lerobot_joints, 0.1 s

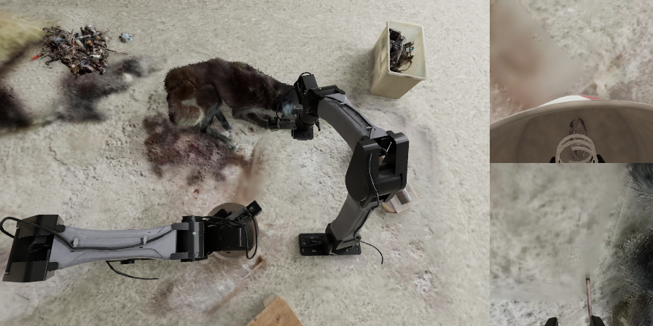R joints 13 111 86 -58 0 -75, 377 -221 69, 9 3 -100, 100 -4 8, 23. L joints -88 80 52 -36 -15 -30, 60 -9 105, 28 -40 -87, -82 -57 0, 21. Camera -8 1 818, 34 -4 -94, -2 -100 4
{"right_j1.pos": 12.7, "right_j2.pos": 111.3, "right_j3.pos": 85.5, "right_j4.pos": -58.2, "right_j5.pos": 0.1, "right_j6.pos": -75.1, "right_grip.pos": 25, "left_j1.pos": -87.9, "left_j2.pos": 80.0, "left_j3.pos": 51.9, "left_j4.pos": -36.0, "left_j5.pos": -14.6, "left_j6.pos": -29.7, "left_grip.pos": 23}

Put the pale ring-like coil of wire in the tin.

{"right_j1.pos": 12.2, "right_j2.pos": 112.4, "right_j3.pos": 86.6, "right_j4.pos": -57.5, "right_j5.pos": 1.6, "right_j6.pos": -76.8, "right_grip.pos": 24, "left_j1.pos": -88.2, "left_j2.pos": 81.4, "left_j3.pos": 48.5, "left_j4.pos": -29.0, "left_j5.pos": -14.8, "left_j6.pos": -27.5, "left_grip.pos": 19}
